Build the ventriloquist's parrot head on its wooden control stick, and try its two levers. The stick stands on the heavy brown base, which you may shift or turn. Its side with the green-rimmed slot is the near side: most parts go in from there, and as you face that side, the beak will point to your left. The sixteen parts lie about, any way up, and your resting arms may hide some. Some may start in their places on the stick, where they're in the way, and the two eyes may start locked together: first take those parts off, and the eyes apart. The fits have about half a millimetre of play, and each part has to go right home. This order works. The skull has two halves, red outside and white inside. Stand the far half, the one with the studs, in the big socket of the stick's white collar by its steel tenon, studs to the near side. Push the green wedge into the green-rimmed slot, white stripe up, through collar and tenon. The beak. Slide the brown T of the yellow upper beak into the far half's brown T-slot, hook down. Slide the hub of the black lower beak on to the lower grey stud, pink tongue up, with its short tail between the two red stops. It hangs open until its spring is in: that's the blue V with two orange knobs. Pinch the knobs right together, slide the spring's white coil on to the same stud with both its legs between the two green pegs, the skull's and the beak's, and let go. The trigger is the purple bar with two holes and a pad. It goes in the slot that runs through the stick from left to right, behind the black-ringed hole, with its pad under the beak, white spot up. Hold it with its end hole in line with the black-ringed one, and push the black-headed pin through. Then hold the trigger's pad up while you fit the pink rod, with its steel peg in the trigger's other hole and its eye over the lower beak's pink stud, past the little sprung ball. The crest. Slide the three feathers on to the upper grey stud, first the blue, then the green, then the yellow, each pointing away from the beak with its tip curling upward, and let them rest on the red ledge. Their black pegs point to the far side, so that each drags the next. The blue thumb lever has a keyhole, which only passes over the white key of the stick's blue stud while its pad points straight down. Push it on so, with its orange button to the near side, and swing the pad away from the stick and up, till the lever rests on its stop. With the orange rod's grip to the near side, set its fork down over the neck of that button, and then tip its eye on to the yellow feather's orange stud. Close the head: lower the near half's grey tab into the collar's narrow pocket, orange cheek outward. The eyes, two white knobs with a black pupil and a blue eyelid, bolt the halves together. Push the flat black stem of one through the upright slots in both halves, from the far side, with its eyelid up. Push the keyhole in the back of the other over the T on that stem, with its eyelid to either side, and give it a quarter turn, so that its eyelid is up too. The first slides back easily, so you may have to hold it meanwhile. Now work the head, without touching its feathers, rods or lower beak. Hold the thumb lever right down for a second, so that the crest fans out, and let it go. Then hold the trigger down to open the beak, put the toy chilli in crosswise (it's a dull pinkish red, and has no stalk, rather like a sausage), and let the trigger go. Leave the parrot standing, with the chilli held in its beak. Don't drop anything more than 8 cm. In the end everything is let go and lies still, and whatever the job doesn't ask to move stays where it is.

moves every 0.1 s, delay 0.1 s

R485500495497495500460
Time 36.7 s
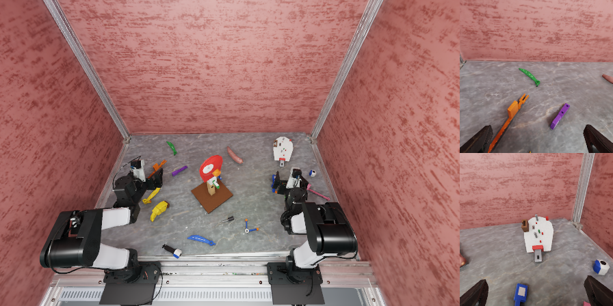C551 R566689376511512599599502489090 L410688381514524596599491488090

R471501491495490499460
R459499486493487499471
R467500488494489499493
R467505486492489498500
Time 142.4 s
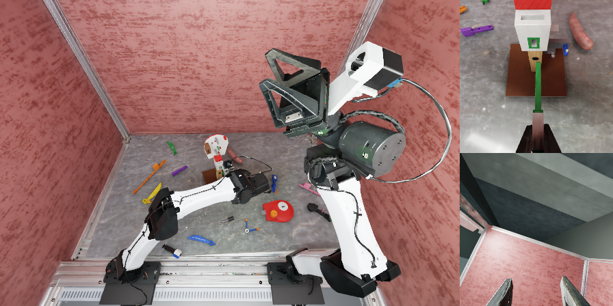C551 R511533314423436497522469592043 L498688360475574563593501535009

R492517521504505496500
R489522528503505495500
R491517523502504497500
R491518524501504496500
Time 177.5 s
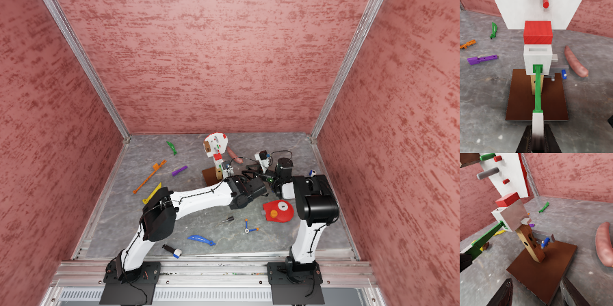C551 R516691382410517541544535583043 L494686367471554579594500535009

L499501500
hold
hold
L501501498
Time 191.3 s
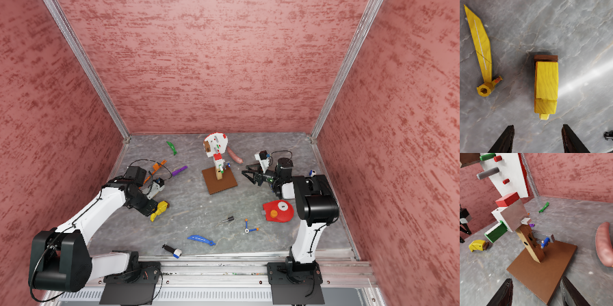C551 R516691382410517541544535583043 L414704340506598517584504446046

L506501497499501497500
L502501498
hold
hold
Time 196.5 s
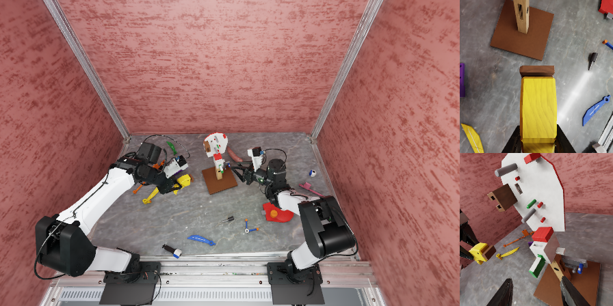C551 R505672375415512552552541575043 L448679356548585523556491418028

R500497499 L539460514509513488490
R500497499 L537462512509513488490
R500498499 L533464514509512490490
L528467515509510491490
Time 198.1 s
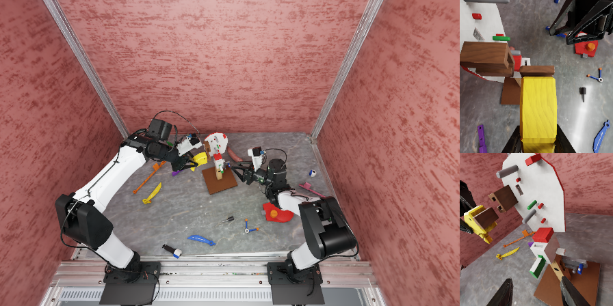C551 R505672375415512552552541575043 L465661370565572524537497407028

L504489502503502497490
L504489502503502497490
L504489502503501497490
L504490502503501497490
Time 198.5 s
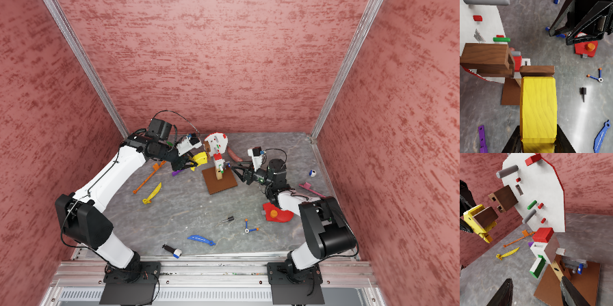C551 R505672375415512552552541575043 L465661370565572524536498407028

L503492502502501498490
L502494502
L502495502
hold
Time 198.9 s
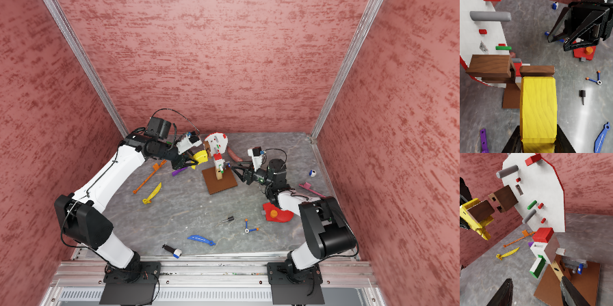C551 R505672375415512552552541575043 L466658371567570524535499406028

hold
hold
L502503502
L504505504501501501490
L504505503
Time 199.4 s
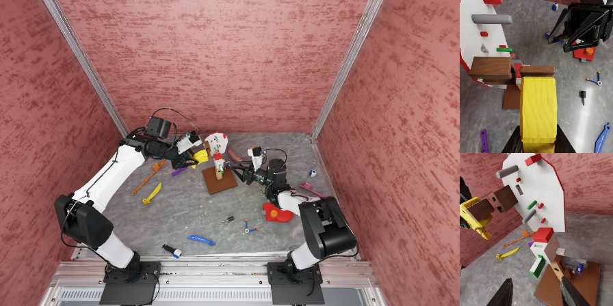C551 R505672375415512552552541575043 L466658371567570524535499406028

L501504504
L498502505501500501490
L498501505
L498500503
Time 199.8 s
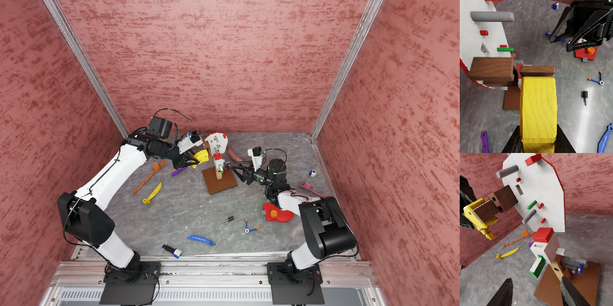C551 R505672375415512552552541575043 L466659372567570524534499406028

L498500502
L498500501
L498499501
hold
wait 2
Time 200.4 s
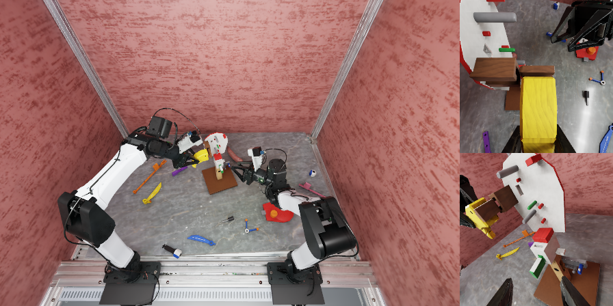C551 R505671375415512552552541575043 L466659373567570524534500406028

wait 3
L499500501
L499500501
L498501502
L499502501
L499501500
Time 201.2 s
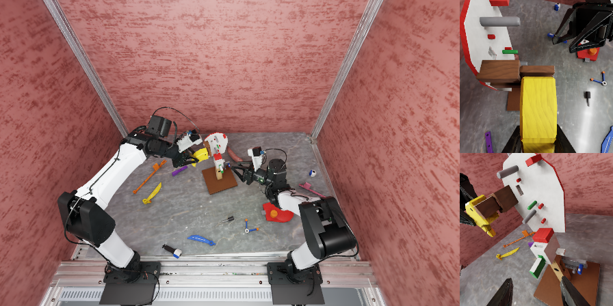C551 R505671375415512552552541575043 L466658374567570525534501406028

L499502500
L500502500
L499503500
L499503500
L499503500
L498502500
L498502500
L499502500
L499502501
L499502502
L498502502
L498501503
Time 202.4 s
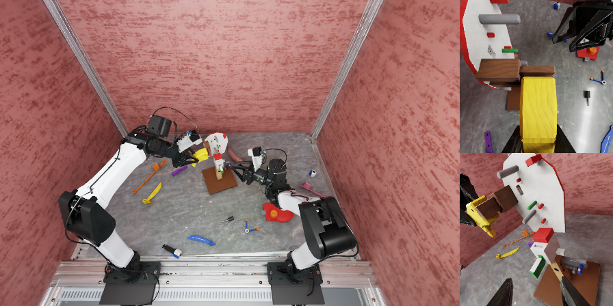C551 R505671375415512552552541575043 L466659374567570524534500406028

hold
hold
hold
hold
L499500503
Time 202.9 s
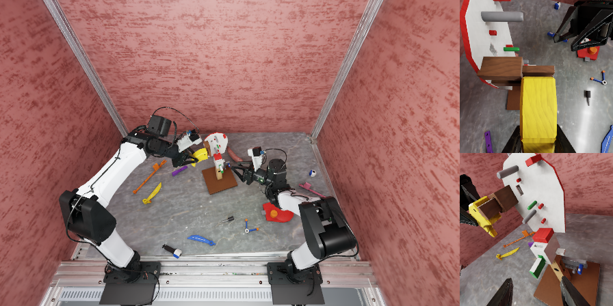C551 R505671375415512552552541575043 L465659374567570524534500406028

L498501506
L497501506
L497501506
L498501506
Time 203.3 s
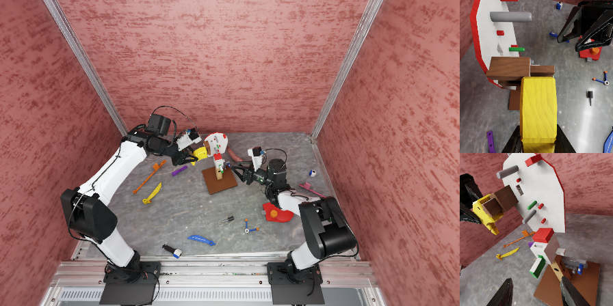C551 R505671375415512552552541575043 L465659376567570525535500406028

L498501504
L498501504
L498501506
L498501505
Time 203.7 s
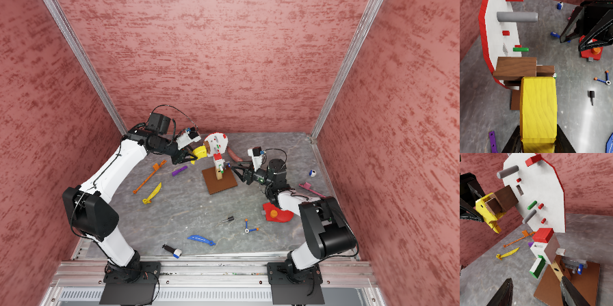C551 R505671375415512552552541575043 L464659377567570524534500406028

L497501507
L497501508
L497501507
L497501508
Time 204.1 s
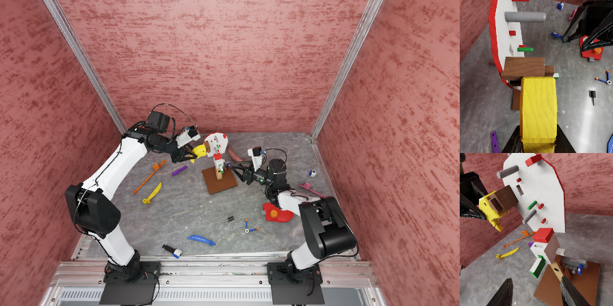C551 R505671375415512552552541575043 L464659379567570524534499406028

L497501508
L497500507
L497501506
L497501506
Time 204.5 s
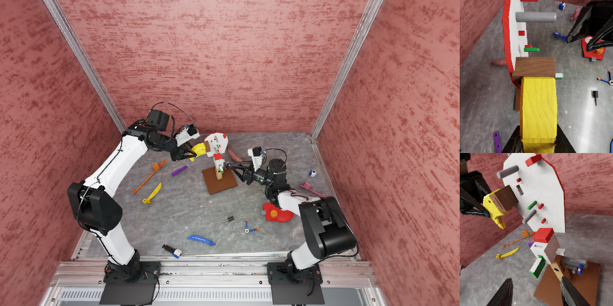C551 R505671375415512552552541575043 L463659381568570524534499406028

L498501505
L498501504
L499501503
L499501503
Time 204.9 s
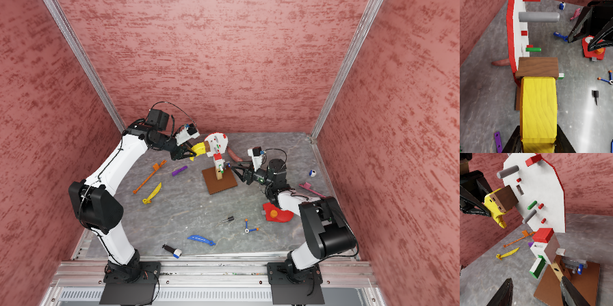C551 R505671375415512552552541575043 L463659382568570524534499406028

L499501503
L499501503
L499501503
L499500503
L499500503
L499500503
L499501503
L499501502
L499501502
L499501502
L499500502
L499500502
L499500502
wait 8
R506502501498504501510 L500500501500500501514
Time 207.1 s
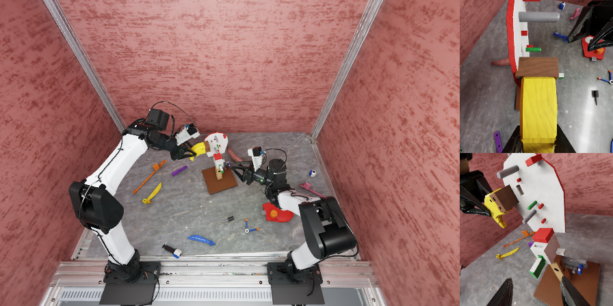C551 R505671375415512552552541575043 L463659382568570523533499406028

R513504501495508502510 L500500501500500501509
R516506500493511503506 L500500501500500501508
R518506501491513503500 L502500495
R520508503490514503500 L496493493
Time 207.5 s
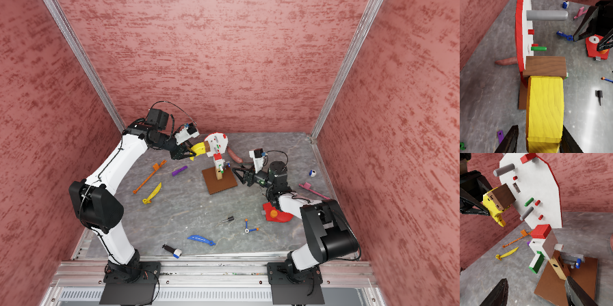C551 R507672373418513555555543572052 L462659383567570525535501406038

R521511503488515503500 L489486491
R522515502487515503500 L483480489
R522517502486515502500 L478475487
R522518502485515502500 L483479488
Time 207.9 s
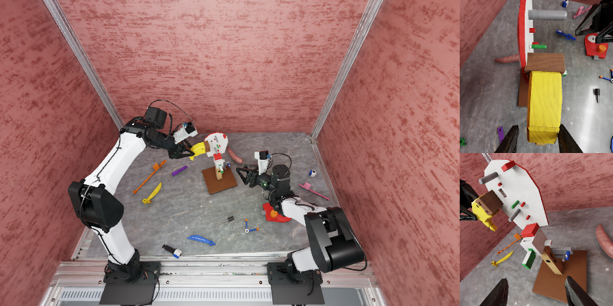C551 R511673373424515564561550561052 L459657383566571524535499406037

R522519501485515502500 L490485490
R523521499484515502500 L500493484498504499500
R523523499484515502500 L507496480497505498500
R527524497482517503500 L509495479497506498500
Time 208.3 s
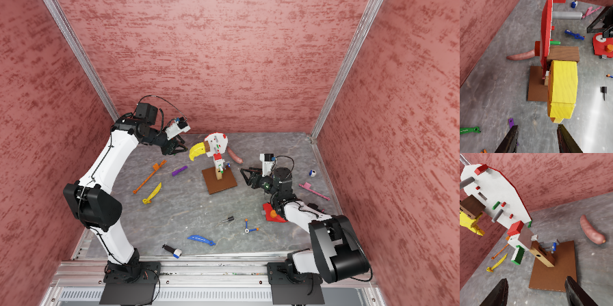C551 R517676372432521571567557548052 L453654386564571530539503408037

R530525494480519504500 L509496479496506498500
R534526491479521505500 L508496480496505498500
R535526490478522505500 L507495482497504498500
R535528490477523505500 L506494487498503497500
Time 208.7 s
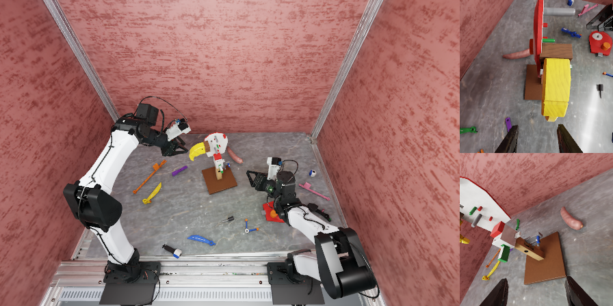C551 R524680370443529577571564528052 L454654383564572527537502407037

R535529489476523505500 L503496492499502498500
R535530488476523505500 L501500497
R535530487476523505500 L501503500
R534529486477523505500 L500503501
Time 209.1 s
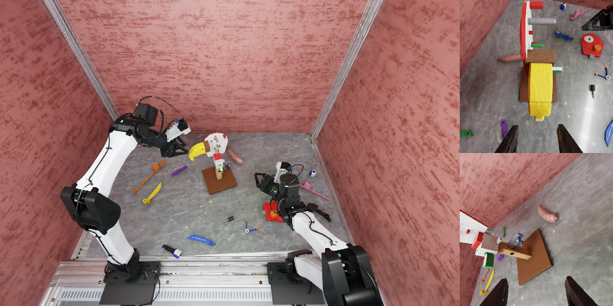C551 R532683368456538581571570506052 L455652380566570525535500406037

R533526486478522506500 L500503502
R533522486479522506500 L500503502
R533519487479522506500 L500502502
R531515489480522506500 L500502502
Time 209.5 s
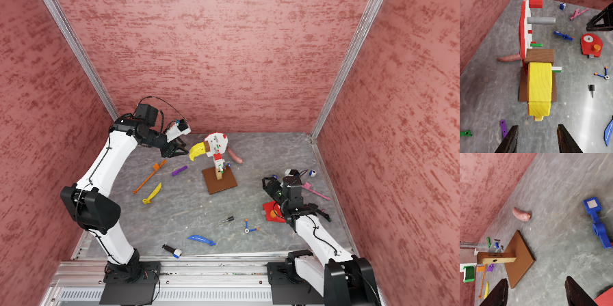C551 R542690363471554579565572475052 L455652380566571524535500406037

R531511490482522506500 L500502502
R530511489482522506500 L500502502
R531512488482522506500 L500502502
R530511488481522506500 L500502502
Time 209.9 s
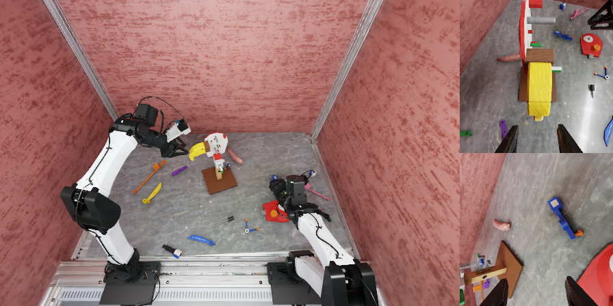C551 R550693361483565574553569452052 L455652380566571524535500406037

R530512488481522505500 L500502502
R529514487480522505500 L500502502
R529516485480522505500 L500501502
R530516485479522506500 L500501502
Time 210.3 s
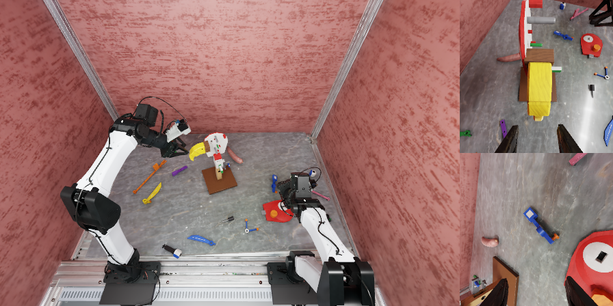C551 R558695359493575566538563433052 L455652380566571524535500406037

R530515485480522506500 L500501502
R529514485480522505500
R528514483480522505500
R528514483479522505500
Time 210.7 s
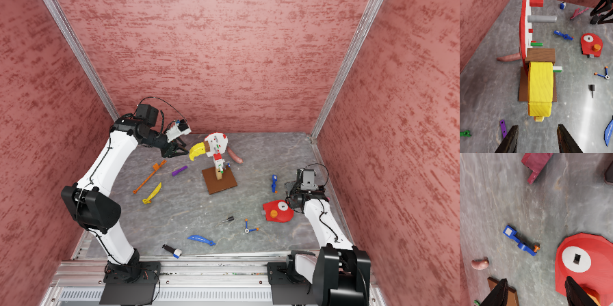C551 R566698356501584554519553417052 L455653380566571524535500406037

R529514482479522505500
R528514481478522505500
R527514480478522505500
R527513479478521505500
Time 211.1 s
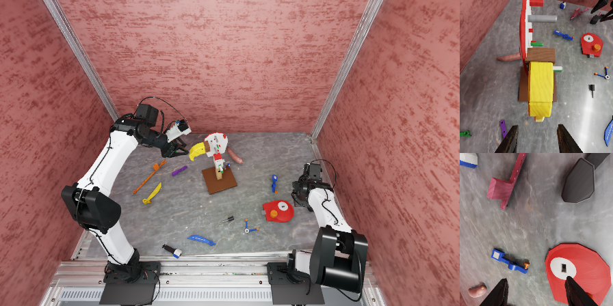C551 R574700355505591541501541409052 L455653380566571524535500406037

R527513478478521505500
R526513477477521505500
R525513477477521506500
R524512480479520505500
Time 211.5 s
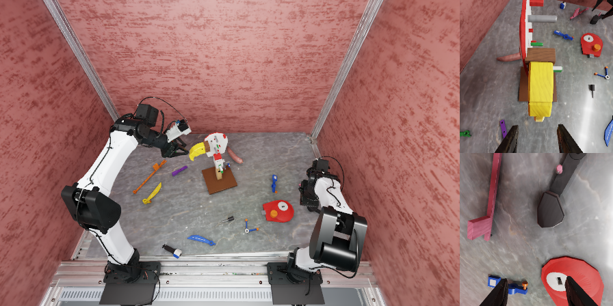C551 R583703352506597522478523405052 L455653380566571524535500406037

R521511482481518504500
R517509485484516504500
R514507486486513503500
R512507486487511503500
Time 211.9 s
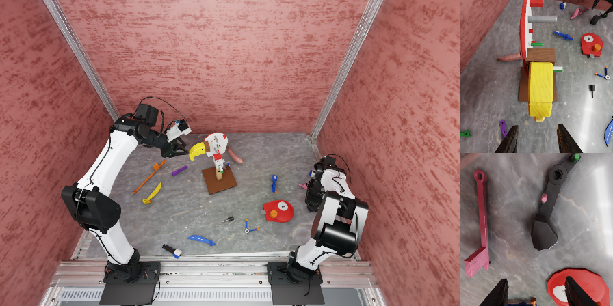C551 R590706352505599511462512408052 L455653380566571524535500406037

R510506486488510502500
R509506486488509502500
R508506486489508502500
R509506487489508502500
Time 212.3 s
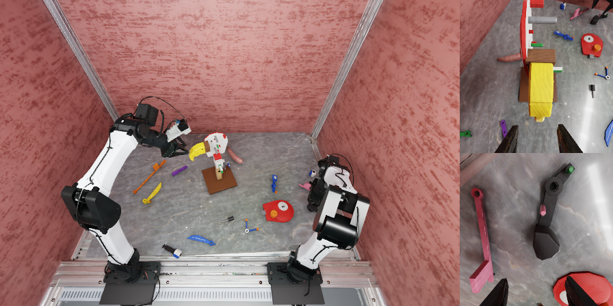C551 R594707352504600507455508411052 L455652380566571524535500406037

R507506487489507502500
R504505487490505502500
R501504486490504502500
R500503485491503502500
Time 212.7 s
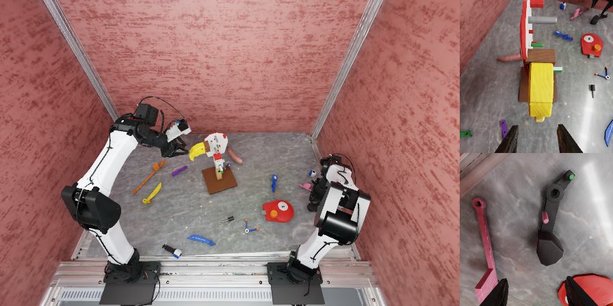C551 R596707353504600504451505413052 L455652380566571524535500406037

R500504486491503501500
R500504486491503501500
R500503487492502501500
R499502490495501501500
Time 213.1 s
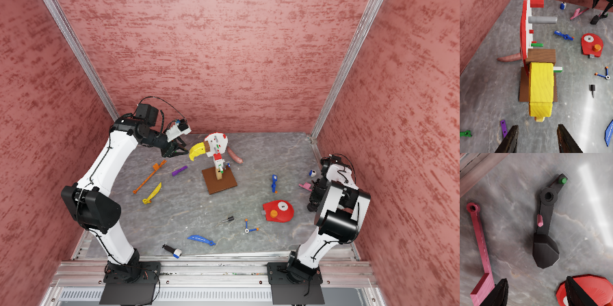C551 R596708351503600500450502414052 L455652380566571524535500406037

R499500493497501501500
R499500497
hold
hold
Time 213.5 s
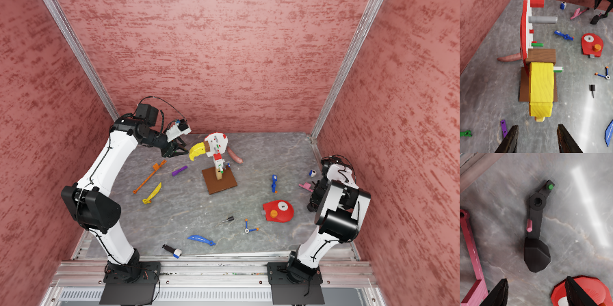C551 R596708349502600496449498414052 L455652380566571525535500406037

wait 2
R499509501501500499500
R498515502502499499500
R497520501
R496520500
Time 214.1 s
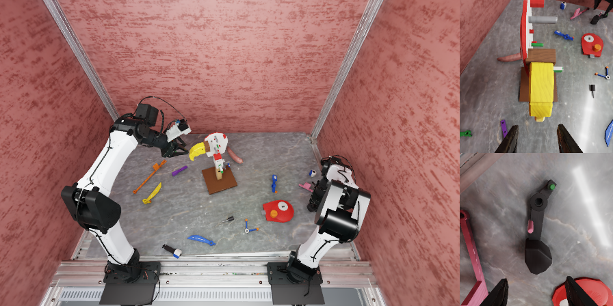C551 R596710349503600497448499414052 L455652380566571525535500406037

R498518501
R499515502502500499500
R498515501
R497514501
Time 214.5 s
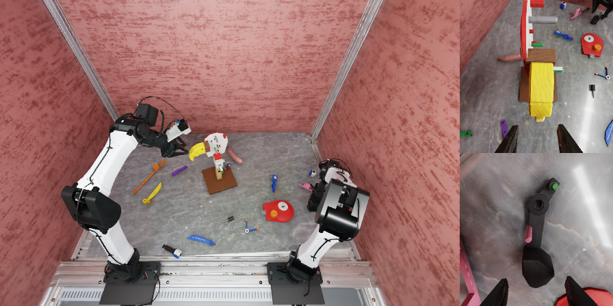C551 R596713349503600497448499414052 L455652380566571525535500406037

R498514501
R498514500
R497512499
R497509499
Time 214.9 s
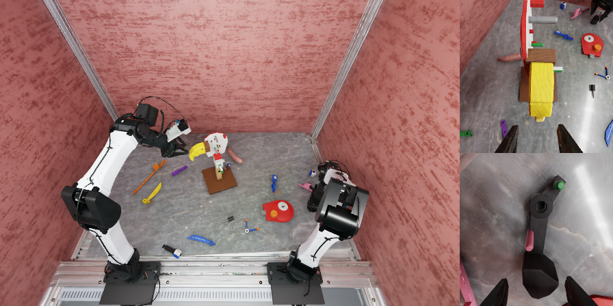C551 R596716349503600498448500415052 L455652380566571525535500406037

R497507499
R497506499
R497505498
R497505498
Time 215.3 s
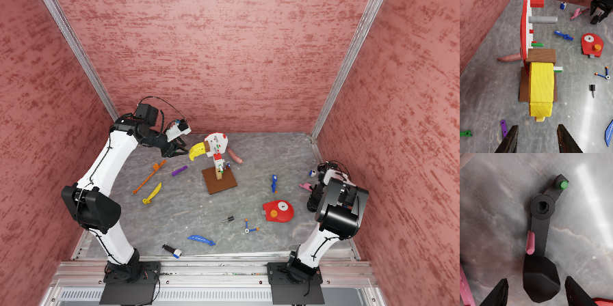C551 R596717349504600499448501415052 L455652380566571525535500406037

R497504498
R498503500
R498502501
R498500501
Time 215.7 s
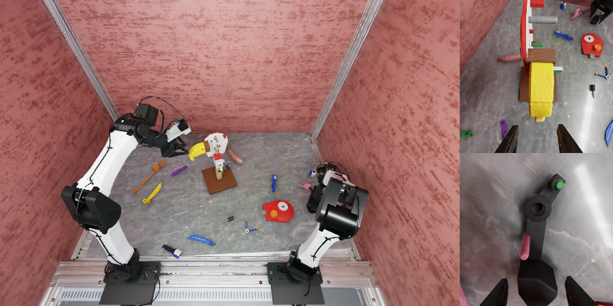C551 R596719349503600498448500415052 L455652380566571525535500406037

hold
hold
R500500500501500500460
R500500499501500500460
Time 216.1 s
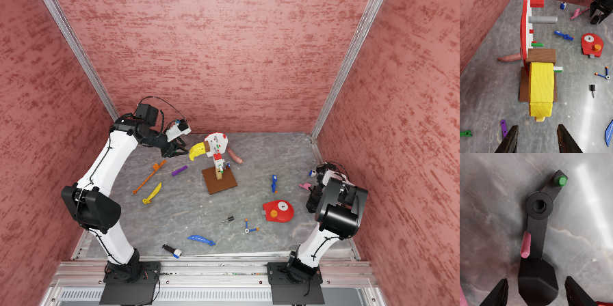C551 R595719349503600498448500414052 L455652380566571525535500406037

R500499500501500500466
R500499500501500500467
R500499500501500500467
R500499500501500500467
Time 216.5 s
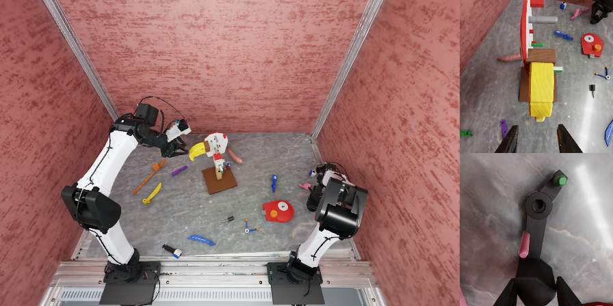C551 R595719349503600498448500414034 L455652380566571525535500406037

hold
hold
hold
hold
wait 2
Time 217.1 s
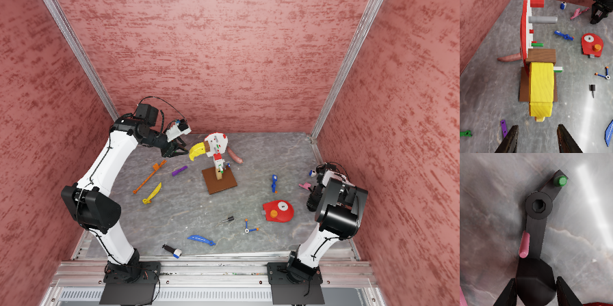C551 R595719349504600499448501414034 L455652380566571525535500406037

R497488499502499500490 L503495490494497497500
R493476499503498499490 L506489480488494494500
R486468502508495497490 L509484471482491490500
R480465505513492495490 L511479464479490487500
R477473506513491494490 L513474464479489485500
